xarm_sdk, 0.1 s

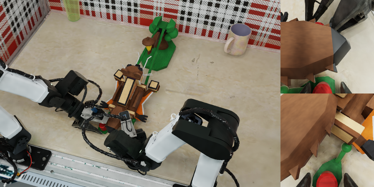R 158 -25 29, 76 36 -55, 49 -86 12, 46. L 162 74 29, 3 -73 -68, -96 16 -22, 43. Camera -397 -216 952, 62 17 -77, 27 -96 0
right.set_servo_cartesian([157.6, -25.1, 29.1, 167.9, -55.8, 39.7])
right.set_gripper_position(414)
left.set_servo_cartesian([161.9, 74.1, 29.2, -162.5, -44.5, -111.9])
left.set_gripper_position(391)

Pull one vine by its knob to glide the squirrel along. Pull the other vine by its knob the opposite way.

right.set_servo_cartesian([157.5, -25.1, 29.1, 168.0, -55.7, 39.7])
right.set_gripper_position(416)
left.set_servo_cartesian([165.7, 74.9, 30.2, -161.4, -43.6, -112.0])
left.set_gripper_position(392)
